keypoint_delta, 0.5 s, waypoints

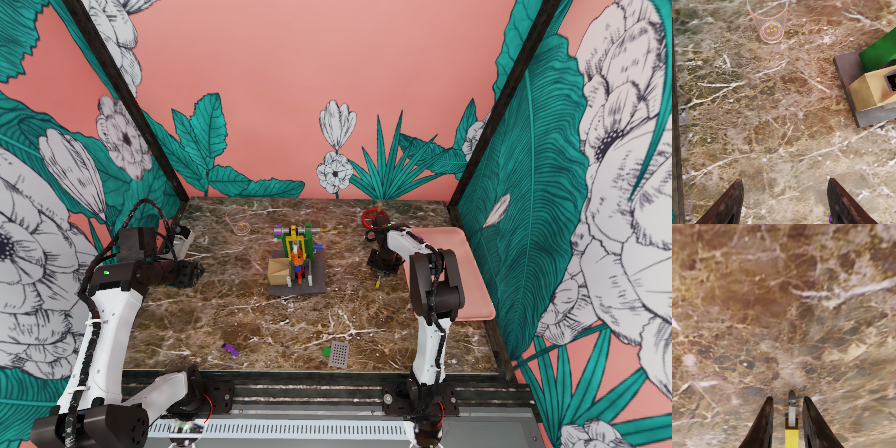R 171 890 499, -1 100 3, 93 3 -36, 21. L -380 687 394, 10 82 56, 98 1 -19, 62. Camera 910, 1 78 63, 100 -2 0

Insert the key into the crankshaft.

R499504498507501490498500494 L500500500504500499496500501
